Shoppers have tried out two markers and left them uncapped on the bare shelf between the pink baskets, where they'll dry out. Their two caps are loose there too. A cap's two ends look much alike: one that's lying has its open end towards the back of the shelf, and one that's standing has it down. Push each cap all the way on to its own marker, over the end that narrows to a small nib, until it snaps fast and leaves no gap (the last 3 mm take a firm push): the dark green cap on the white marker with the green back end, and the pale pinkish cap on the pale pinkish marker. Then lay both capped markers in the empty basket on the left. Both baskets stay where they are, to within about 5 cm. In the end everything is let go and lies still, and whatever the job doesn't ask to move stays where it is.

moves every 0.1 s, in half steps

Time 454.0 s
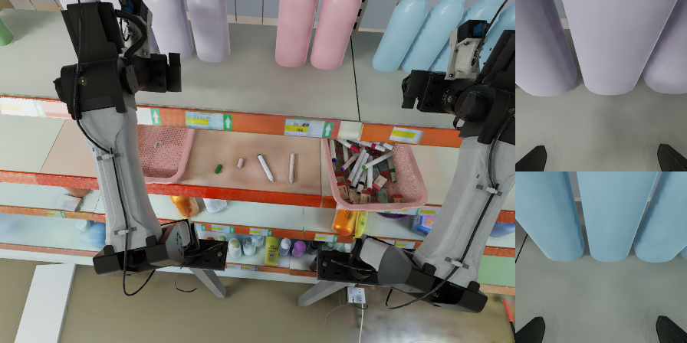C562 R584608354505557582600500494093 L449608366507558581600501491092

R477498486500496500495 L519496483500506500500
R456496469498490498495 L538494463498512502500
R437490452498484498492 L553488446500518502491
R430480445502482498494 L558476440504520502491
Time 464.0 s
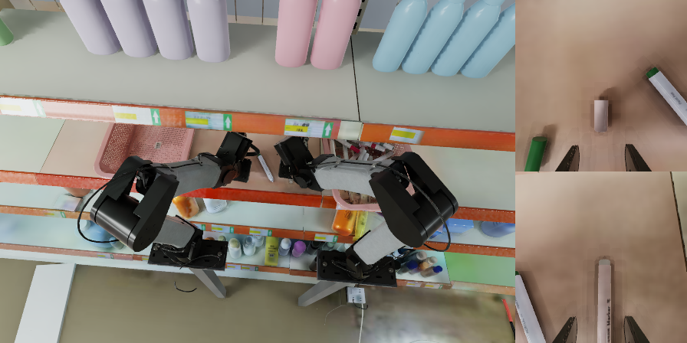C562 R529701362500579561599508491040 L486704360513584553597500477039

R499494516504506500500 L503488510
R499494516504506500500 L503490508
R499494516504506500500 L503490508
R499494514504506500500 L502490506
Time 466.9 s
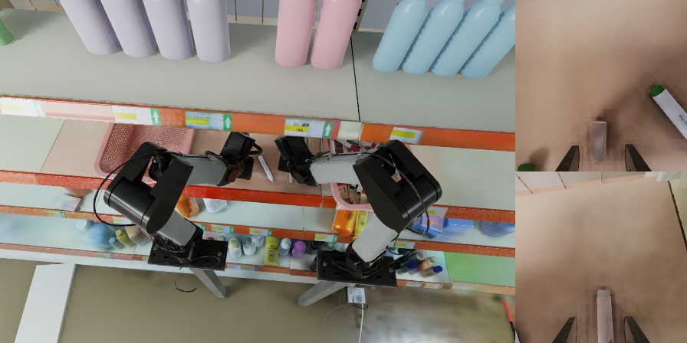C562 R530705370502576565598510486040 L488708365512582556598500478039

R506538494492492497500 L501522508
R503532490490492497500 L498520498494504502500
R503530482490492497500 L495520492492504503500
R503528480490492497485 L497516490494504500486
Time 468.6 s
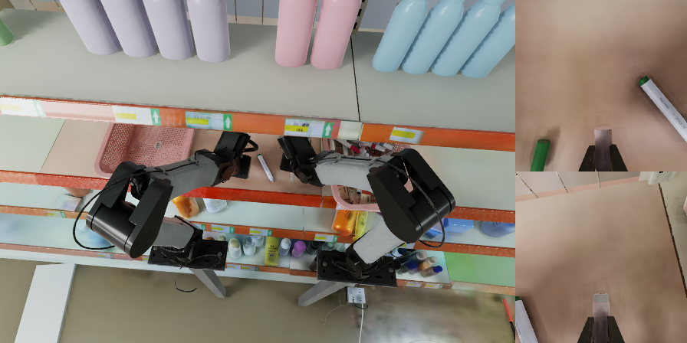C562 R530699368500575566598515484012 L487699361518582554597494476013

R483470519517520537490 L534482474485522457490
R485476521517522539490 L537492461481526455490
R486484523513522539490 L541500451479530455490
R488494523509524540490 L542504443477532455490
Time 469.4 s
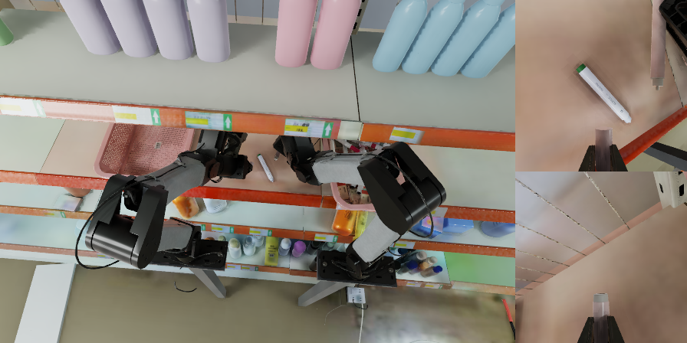C562 R523691381490556582576558470012 L496695354560572535580451464013

R491506513502514530490 L531496454485524463490
R491506509502512528490 L527498460484524467490
R487502509504512528490 L526500464484522467490
R488506503501508520490 L520500469488518473490
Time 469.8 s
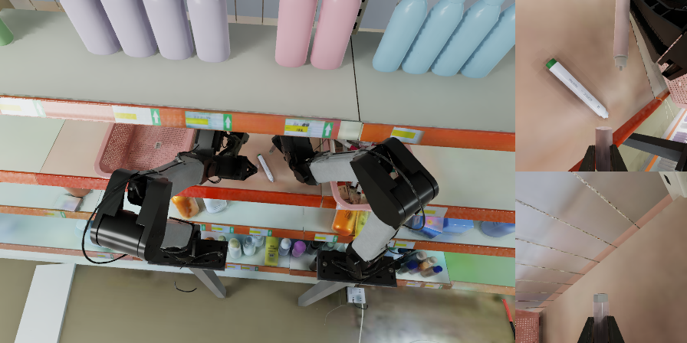C562 R521690384488551585563570467012 L500694352573564526568438461013

R489510493499506514490 L518498477491516479490
R489506489501504510490 L515502481491512485490
R489506485500502506490 L515504489493510486490
R486512477498500504490 L516498497495510486490
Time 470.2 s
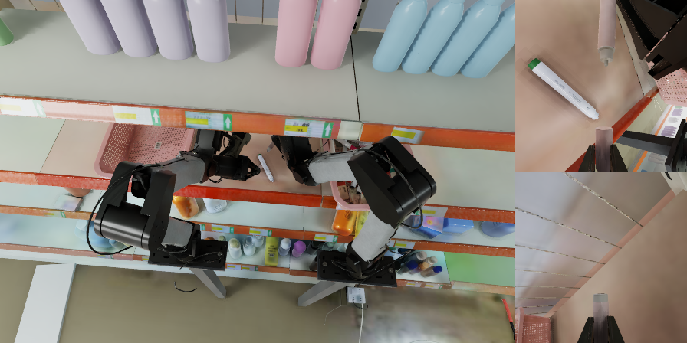C562 R520689384488548587557575466012 L502694351577560521563433461013

R488516477 L514496495495508488490
R495518478 L510494495495506490490
R499520480 L508488499499506492490
R499520482 L508490497499504492490
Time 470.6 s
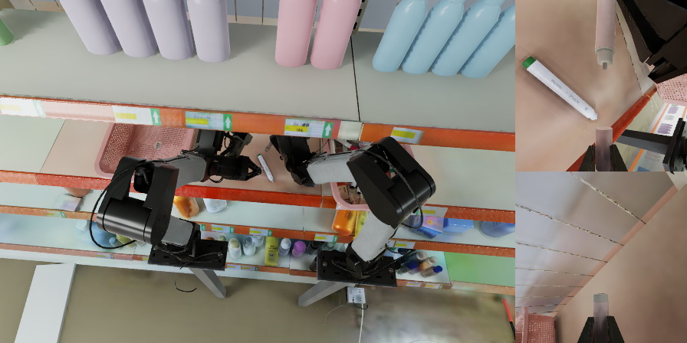C562 R519688384488548587556576466012 L503695351578559520562432461013

R499520482494498496490 L506490498499504492490
R499520482494498496490 L506492496499504492490
R499520482494498496490 L506492494498506494490
R499520482496496496490 L506494494498504494490
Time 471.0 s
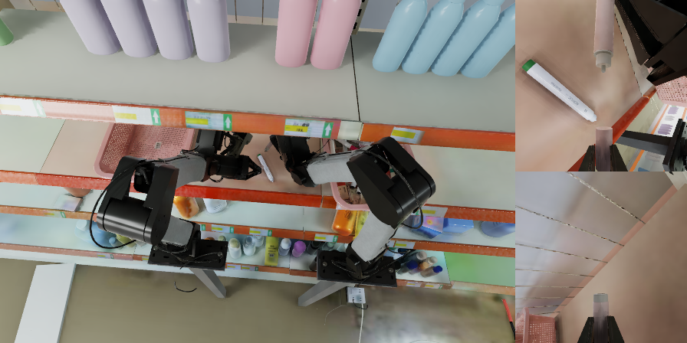C562 R519688384488547587555576466012 L503695351578559520562432461013

R499520482496496496490 L506492494498504494490
R499520482494496494490 L506494494498504494490
R499522480494496494490 L506494494498504494490
R499522480494496494490 L506494494498504494490
R499522480494496494490 L506494494498504494490
R499522482494496494490 L504494494498504494490
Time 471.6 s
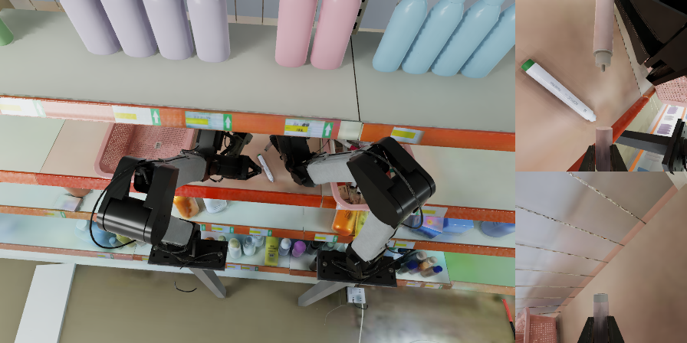C562 R519688384488547587555576466012 L503694351579559519561431461013

R499522482494496494490 L504494496498504494490
R499522482494496494490 L504496496500504496490
R499522482494496494490 L502496498
R499522480494496494490
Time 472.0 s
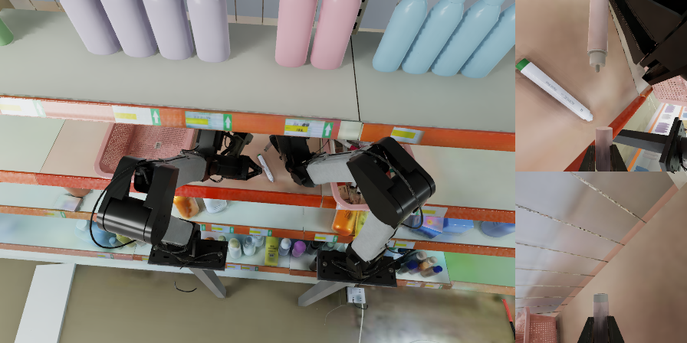C562 R519688384488548587555576466012 L503694351579558519560430460013

R501520482494496494490
R503518486496498496490
R503514490
R503514490
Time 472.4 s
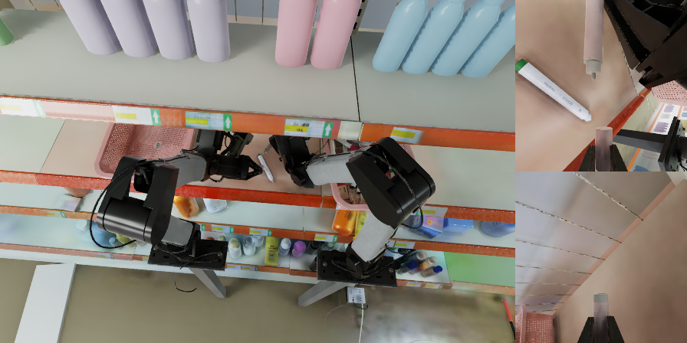C562 R519689383488548587556576466012 L504694351580557518559430460013

R503512490
R503512490
R503512490
R503512490
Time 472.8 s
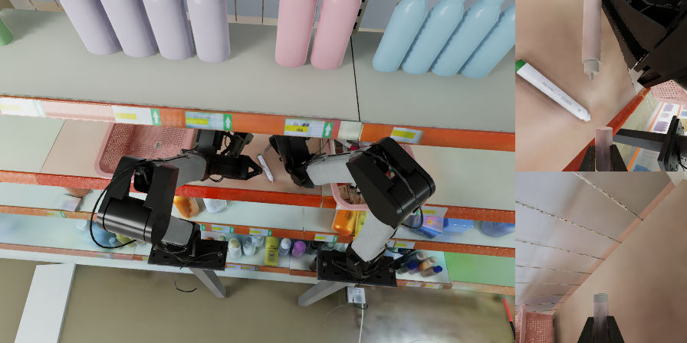C562 R519690383488549587556575465012 L504694350580557518559430460013

R501510492 L494500504
R500504496 L491498509502500498490
R496498498 L487496511
R496498500500500500490 L490494507
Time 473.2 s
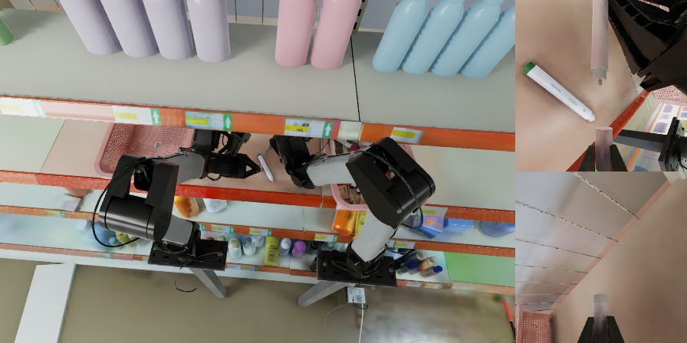C562 R519690382488549586556575465012 L502694352580557518559430460013

R496496498 L492494507
R496496498 L493494509504502498490
R498496498 L493496509
R498496500 L496496504
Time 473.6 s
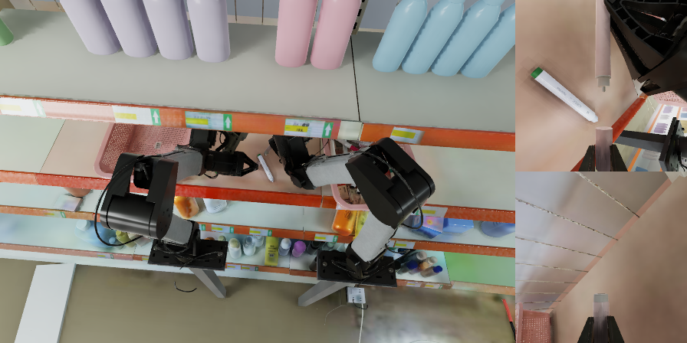C562 R518690382488549586557575465012 L500693353581556519558430459013

hold
hold
hold
hold
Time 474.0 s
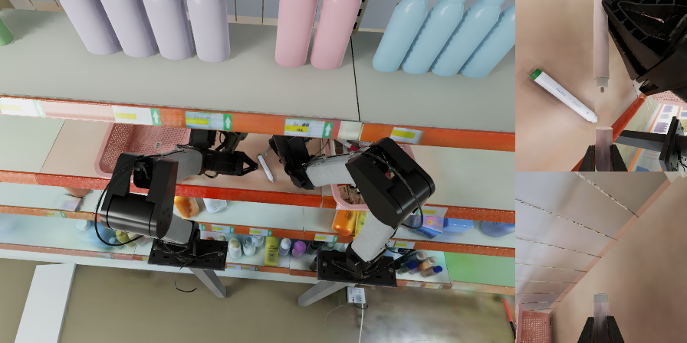C562 R519691382488550586557575465012 L500692353581556519558430459013

R498496500
R498496500
R498494502
R498496502
R498494502
R498494502
R498494502
R498494502
R498494502
R498494502
R500494502
R498494502
R498494502
R498494502
R498494502
R498494502
R498494502
R500494502
R500494502
R500494502
R498494502
R500494502
R490500499498494504490 L500500500496496498490
R482504495496488506490 L500500500490492497490
R478504493496486506490 L500502500488492497490
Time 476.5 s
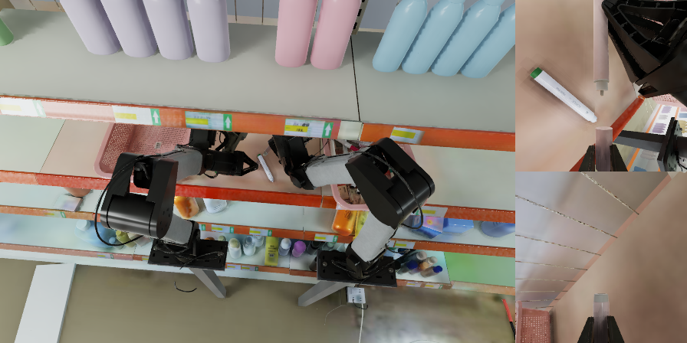C562 R518691381487550585557575465012 L500692353581555519558428461013

R478504493494486506490 L500502500488492497490
R482504493496490504490 L500500500492494499490
R486502495498492504490 L500500500494496498490
R488500497498494504490
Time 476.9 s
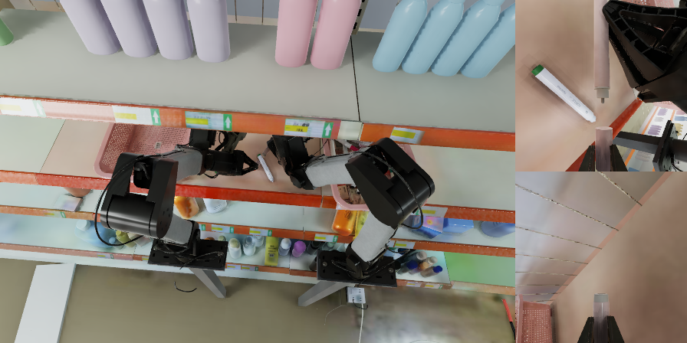C562 R516692380483551584557575465012 L500692353581555519558427464013

R488500497498494504490
R488498497500494502490
R488498495500494502490
R479498491500492502490
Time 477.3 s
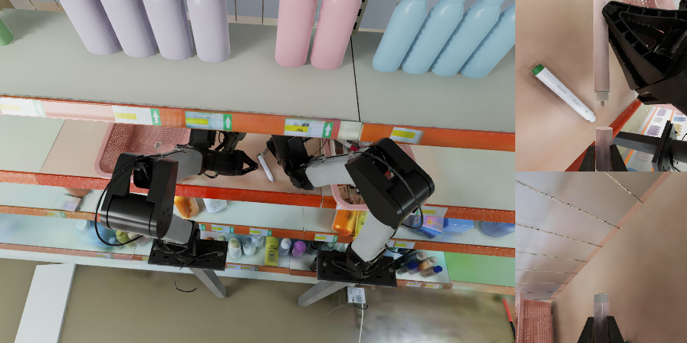C562 R515692380482552584557575466012 L500692353581555519558426465013

R473498488500490502490
R473500486500490502490
R471498486500490502490
R471502486498488502490 L504496502504502500490
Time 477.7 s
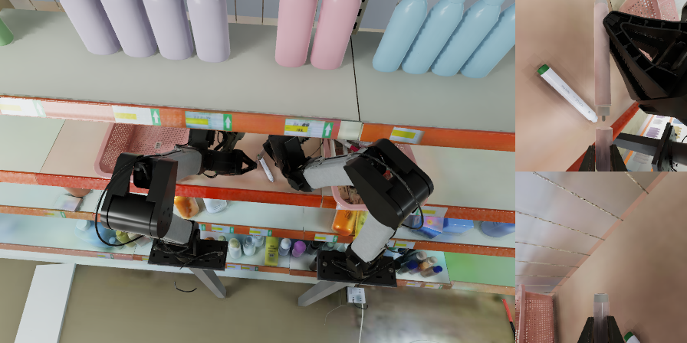C562 R512692378480552583558575468012 L499692354581556520559426467013

R473504484496486504490 L504494506
R471506482494484504490 L503492510506500500490
R467510480494482504490 L503488514508500499490
R481508485496490502490 L507488516512504501490
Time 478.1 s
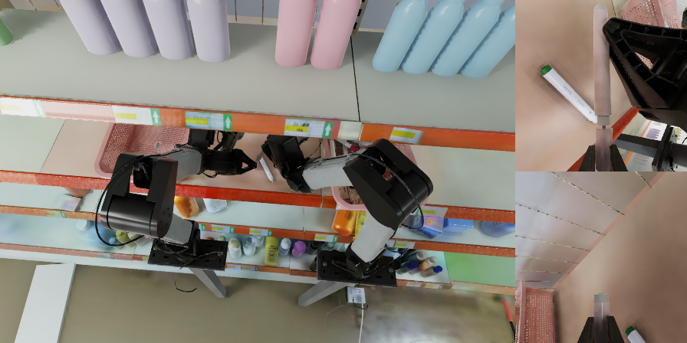C562 R511692378478552583558575468012 L499693354580556520560426468013

R491506487496494502490 L511488519514506501490
R495506488498496502490 L511488519516506503490
R497506490498498500490 L511488519516508503490
R503506492498500500490 L511490515516508503490
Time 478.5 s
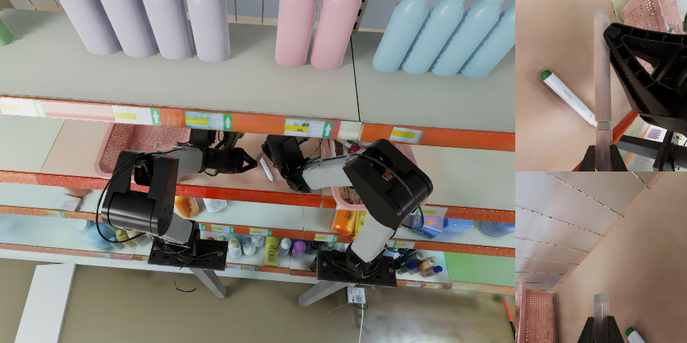C562 R511692378480552583558575468012 L500693356580557520560427467013

R508504493498502500490 L511490515516508503490
R512504495500504500490 L511490513516510503490
R514504497500504498490 L511490511516510503490
R512504495 L511490511514508503490
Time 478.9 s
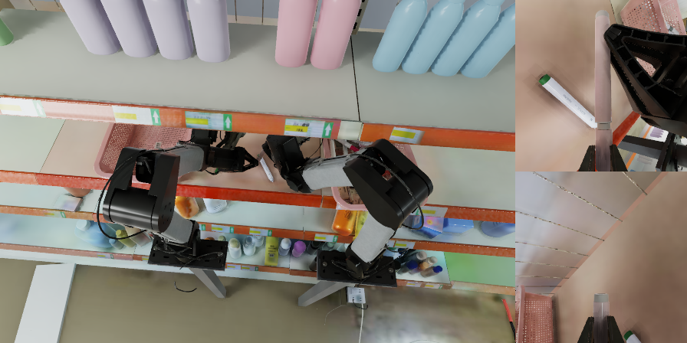C562 R512691378482551584558575467012 L500693356580557520560428465013

R510506495 L509490509514506501490
R508506493 L509490509512506501490
R508506493 L509490507512506501490
R508506493 L507490508512506501490
R508506493 L507490508512506499490
R506506494 L507490508512506499490
R508506493 L507490508510506499490
R508506493 L507490508510506499490
R506506494 L507490508510506499490
R506506494 L507490508512506499490
R506506494 L506490506512506499490
R506508494 L506492506510506499490
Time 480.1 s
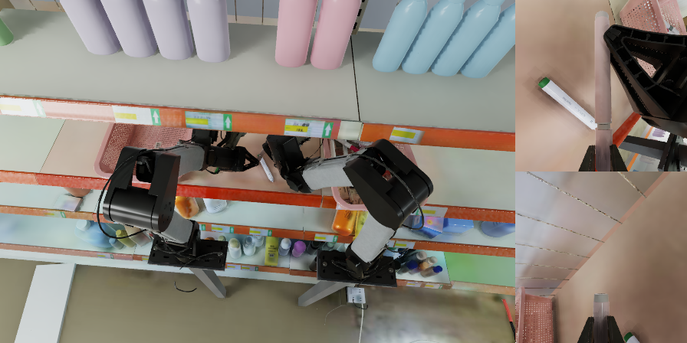C562 R513691378483551584558575467012 L501692357579557520560429463013

R506508494 L506492506510504499490
R506508494 L506492506510504499490
R506508494 L506492506510504499490
R505508492 L506492504508504499490
R503508492 L504492504508504501490
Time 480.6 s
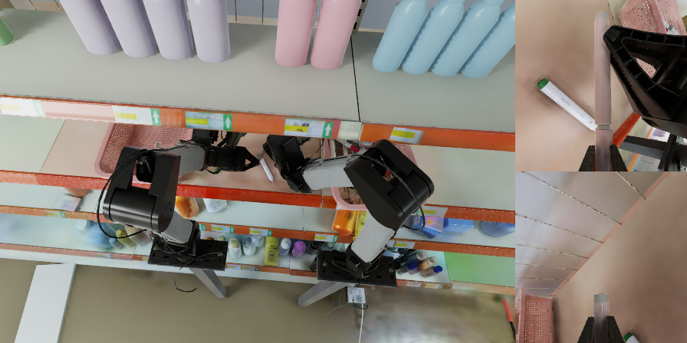C562 R513691378483551585558575467012 L501692357580557520560429463013

R502510494 L504492506508504501490
R500510494 L502492506508504499490
R500510494 L502492506508504499490
R500510494 L502492506508504499490
R500508494 L504492506508504499490
R500510494 L504492506508504499490
R500508494 L502492506508504499490
R500504494 L502496506504502500490
R498500494500500500490 L504500506500500500490
R481508483496492502490 L503492516504498500490
R464516470492482505490 L502484526510496501490
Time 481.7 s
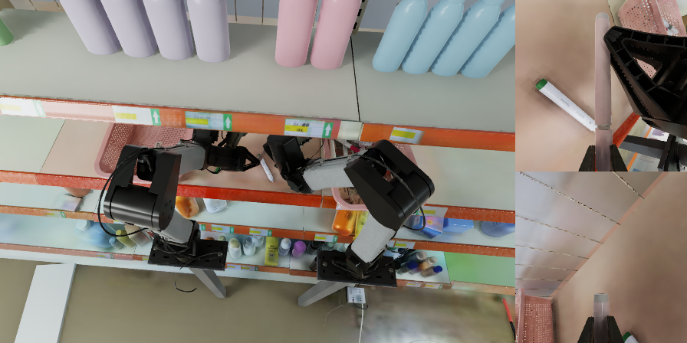C562 R513691378483551585558575467012 L501693357580557519560429463013

R447520459488472505490 L502476536516496501490
R432528446484464507490 L501468546520494501490
R419532435481458509490 L502462554524494500490
R407538424479450509490 L502454562528492502490
R400540417477446512490 L502450566530492502490
R396542413475444512490 L501446570532492502490
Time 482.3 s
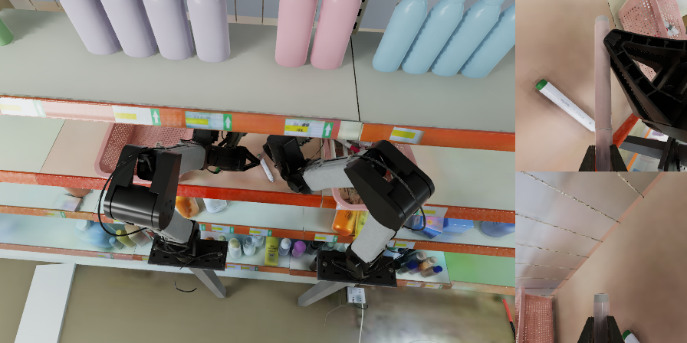C562 R513691377483551585557575467012 L502693357580557519560429463013

R396542413475444512490 L501446570532492502490
R396542413475444512490 L503446570532492502490
R417532433481456509490 L504458556526494500490
R439524454486468507490 L503470542518496501490
R460516471490478505490 L504480528512498501490
R477508484494488502490 L503488518508498499490
R479506485496490500490 L501490516508498499490
R492500495498496500490 L501496508504498500490
R504496502502502498490 L502500500500500500490
R513492507504506498490 L502504494498500500490
R517490511504510498490 L499508492496500500490
R521488515506512496490 L499510488494500500490
R523486514506512496490 L501510486492500501490
R527484516508514495490 L501512482492502501490
R531482520508518495490 L499514480490502501490
R536480522510520493490 L500516476490502501490
R542478523510522493490 L500518474488502499490
R542478523510522493490 L500518474488502499490
R540478523510522493490 L500518474488502499490
R540478525512522493490 L500518474488502501490
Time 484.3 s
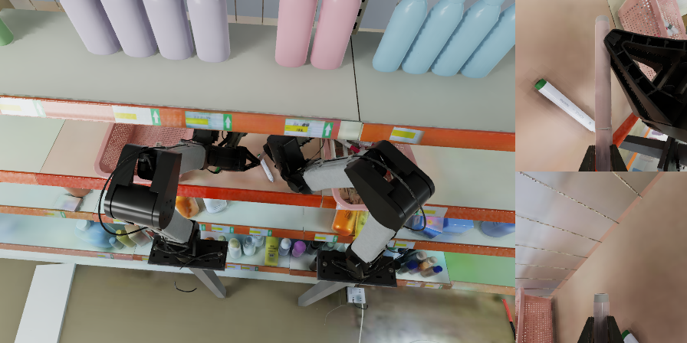C562 R514691377484551585557575466012 L502693357580557519559429463013

R540478525512522493490 L498518474488502501490
R540478523512520493490 L498518474488502501490
R540478523512520493490 L498518476490502501490
R540478523512520493490 L500516476490502501490
R540478523512522493490 L500518474488502501490
R540478523512520493490 L498518474488502501490
R540480523510520493490 L498518474488502501490
R538480524510520493490 L500518474488502501490
R519490511506510498528 L499510488494500500490
R500500500500500500528 L500502498500500500490
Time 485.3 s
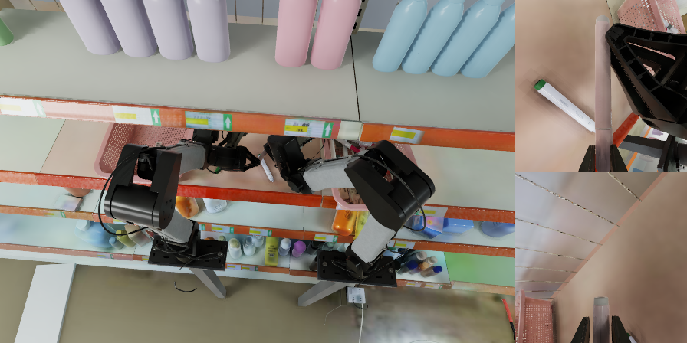C562 R515691378485550585557575466029 L502693357580557519559429462013

R498502498500498500519
R490502495
R493496482
R494488470
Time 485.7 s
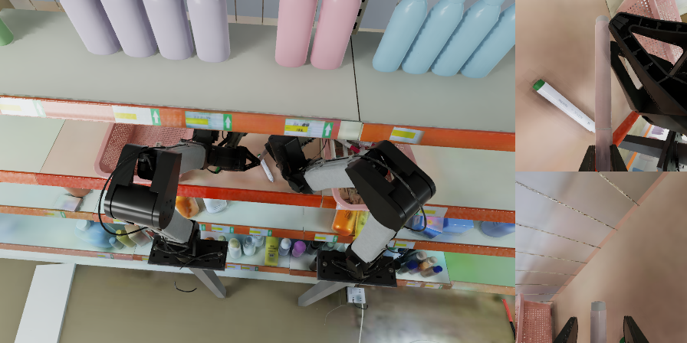C562 R516691378486550586557575465039 L502692357580557519559429462013

R497478456 L474496508504492504490
R498472448 L449488519508486505490
R497478452500494498500 L428478525515482507490
R497484462499494492500 L420472529521480509490
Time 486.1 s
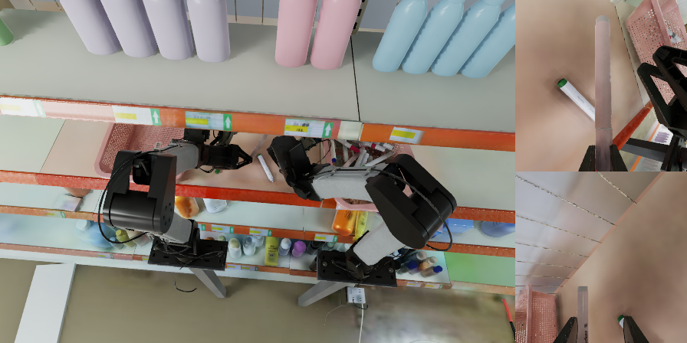C562 R517687371485550585557575466039 L496692359578557524562430465013

R496492468497492488500 L418468532523482510490
R494496476499492490500 L443476524519488509490
R493498480501488486500 L441476524519488511490
R491504481499482478500 L433474523519486511490
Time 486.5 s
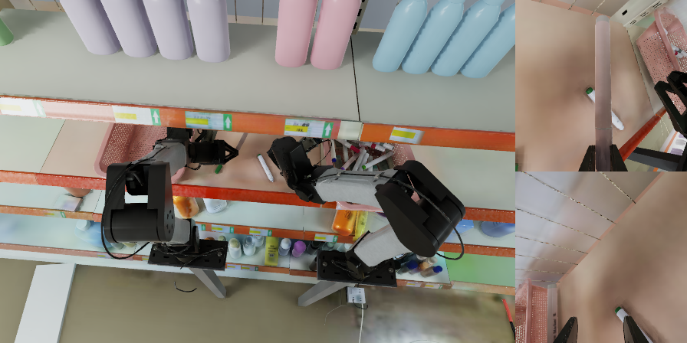C562 R517685368484552584561572467039 L484688363573558537568436465013

R489506479498478474500 L418468528521480513490
R487504483499480478500 L437474520519486511490
R483504483499476478500 L437476516517488513490
R481508483498474476500 L429478515517486513490
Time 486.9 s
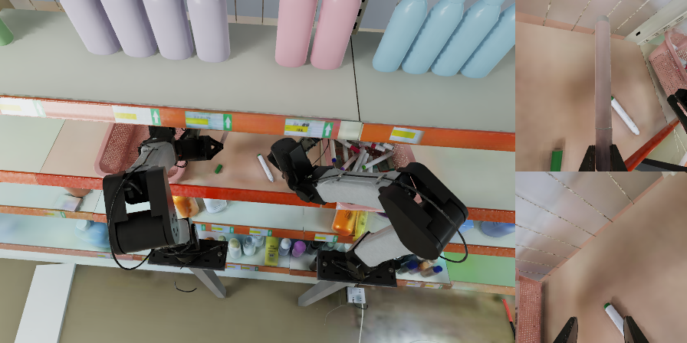C562 R517686366484554583571564471039 L472684367566557548575442467013

R477506484498472474500 L415472520519482515490
R477504486499476480500 L437476514517488511490
R475502488499474480500 L437480512515488513490
R473502488499472478500 L428486509513486515490
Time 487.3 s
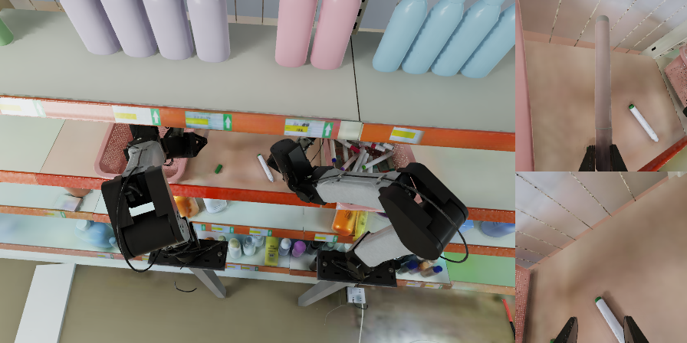C562 R517688365483557580580556477039 L461681370558557559581449470013

R471502488498470476500 L416484510513482517490
R471496492499474482500 L436488508511486515490
R469496492501474482500 L436502506505486520490
R465496492501472480500 L426516505500484526490
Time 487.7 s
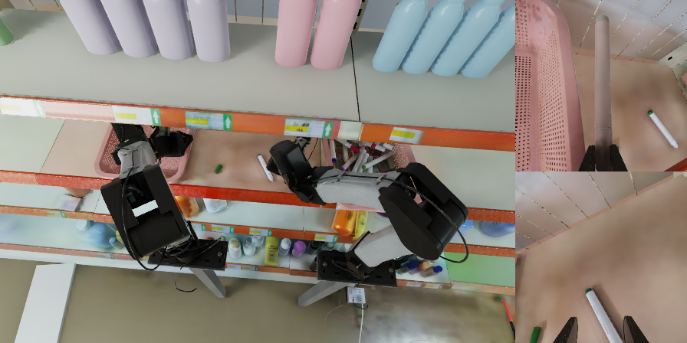C562 R517690363482561577587546484039 L450680371549557566586457474013

R463496492501470478500 L416522508498480530490
R464500494498466474500 L414538506490480537490
R462504495498462470500 L414552504485480541490
R464506494498468476500 L430542501486482535490
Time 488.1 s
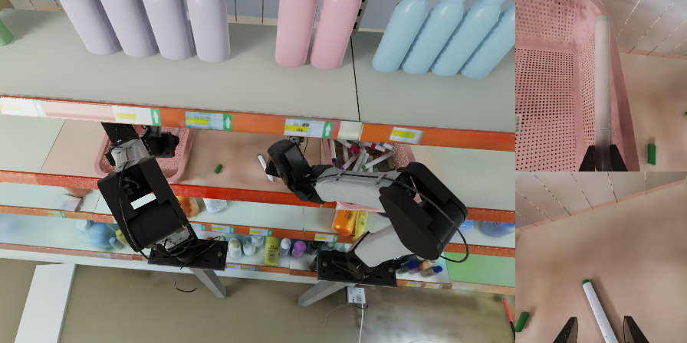C562 R515691361481564574594534494039 L439685372534566567594470482013

R464512494498466472500 L430550499480482537490
R463516492496462468500 L428556497477480542490
R462518495496458464500 L427566495475480542490
R462518495495456462500 L431566493475480542490
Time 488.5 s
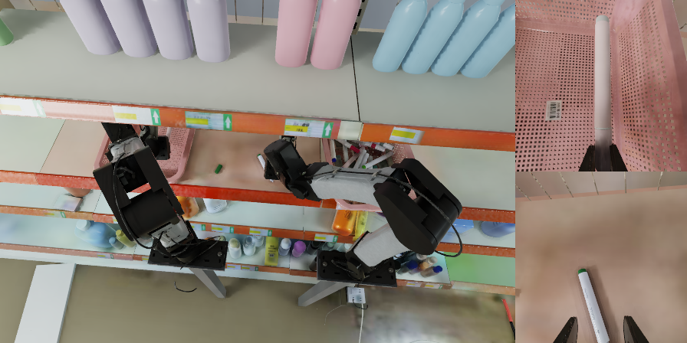C562 R514694360482570569598519507039 L430693373516576564599486492013

R462518497495454462500 L447566492476484536490
R464518496495454462500 L461566489478488528490
R464520500496456464500 L475568490481490517490
R466522504496458468500 L485568489485492511490
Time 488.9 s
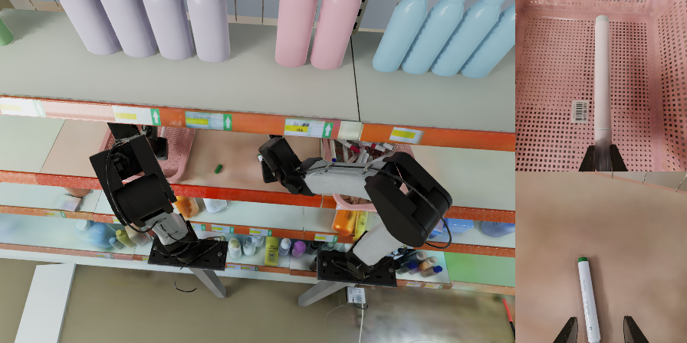C562 R512698360483575564597500525039 L424700376503580560600499496013

R467528510496464474500 L497564486486494505490
R467532516497470480500 L501560482488494503490
R471522512497480488500 L503548480488494501490
R473508510500486496500 L503540478488494501490
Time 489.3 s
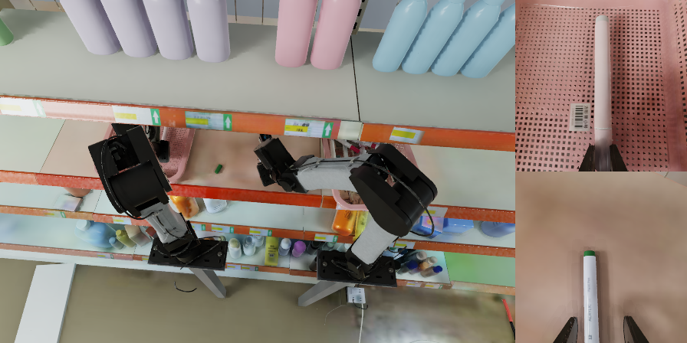C562 R511703360484578560593491536039 L423705377501581559600501496013

R475496510502490500500 L503532478490494501515
R475496510500492502500 L503528480490494501515
R476496508500492502500 L505526478490494499512
R476498508500492502500 L505526478490496499500
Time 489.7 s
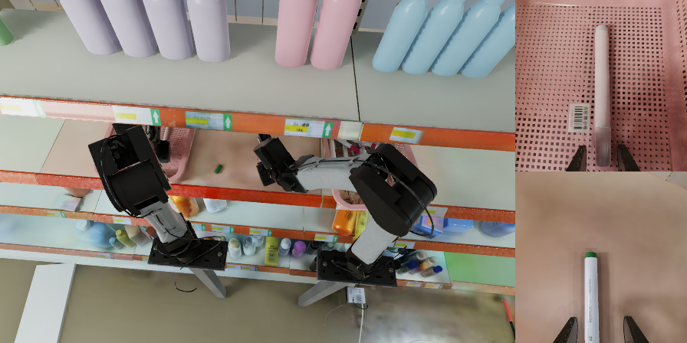C562 R510702361484578560592490537039 L423705377501581559600502496027

R476498508500494502500 L503524478490494499500
R476498508500494502500 L503524478490494499500
R478498505500494502500 L504514474490494499500
R478498507500494502500 L504502470490494499500
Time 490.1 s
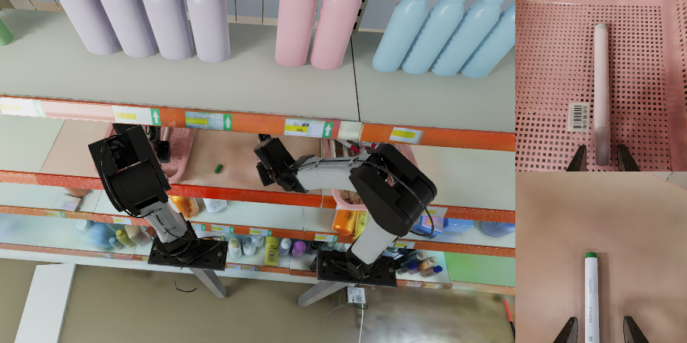C562 R510702361484578560592490537039 L423706376502582558600501496027

R478498507500494502500 L502476466492494499500
R478498505500494502500 L498448468496494502500
R478498507500494502500 L501430480508496503500
R478498507500494502500 L499424492518496505500
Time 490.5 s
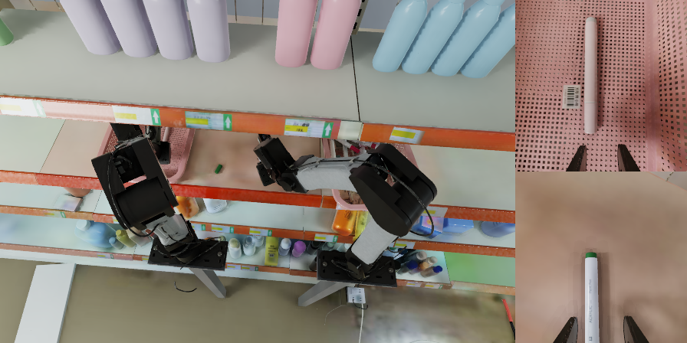C562 R510702361484578560592490537039 L426699372502582557600500496027

R478498505500494502500 L514426497532498502500
R478498507500494502500 L534430494538500497500
R478498507500494502500 L557446486540502493505
R478498505500494502500 L573458483537506489505
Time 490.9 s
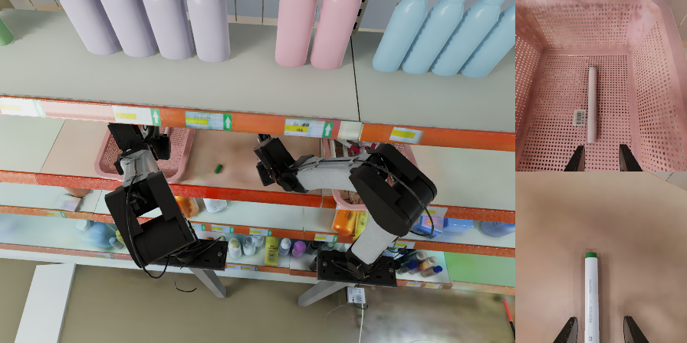C562 R510702361484578560592490537039 L430684373500565576600506494030

R478498505500494502500 L559482484523504488500
R478498507500494502500 L565496484513504489500
R478498507500494502500 L573502483509506491500
R478498505 L583498482512508495500
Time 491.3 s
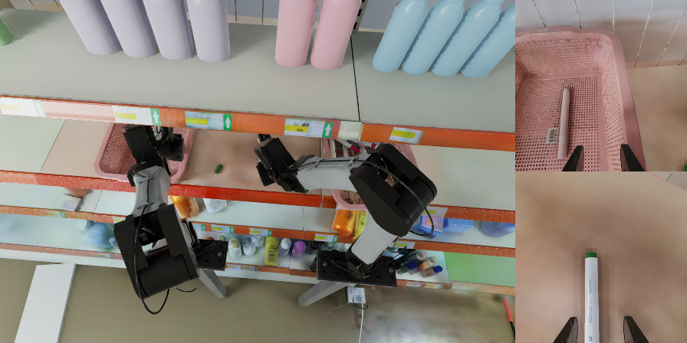C562 R510702361484578560592490538039 L443679373510554584599505486031

R478498505500494502500 L547504485508498497500
R478498507 L545520481496496500500
R478498507 L550534475488498503500
R478498507 L566538471484500507500
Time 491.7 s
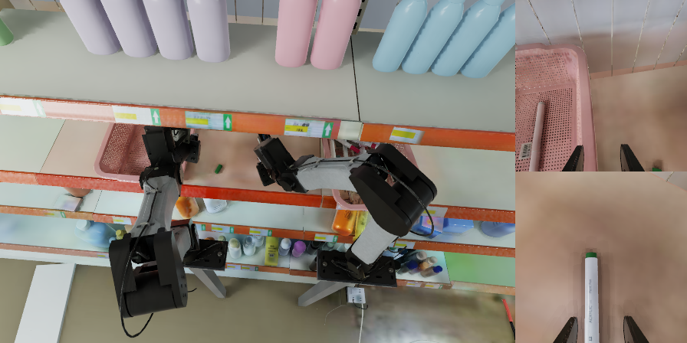C562 R510702361484578560592490538039 L455677371517551584597507477031

R478498507 L536536475486494505500
R478498505 L524550470476494508500
R480500503 L523566460465496510500
R486500503 L518554467471496510500
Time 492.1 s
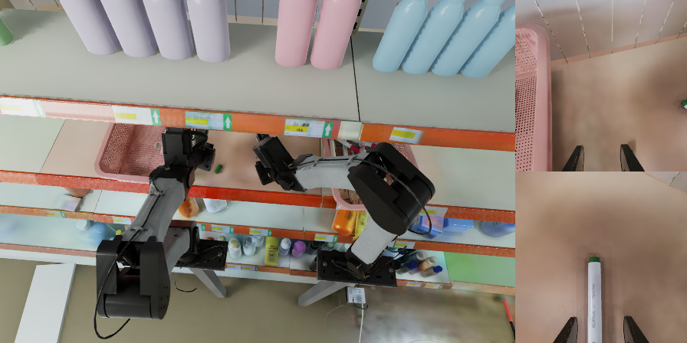C562 R509702361483578561592490538039 L465684366520562576595507469031

R490500503 L510544473471496510505
R490500503 L506542476467496512505
R490500501 L508548469459498515500
R490500501 L504544472463498517500
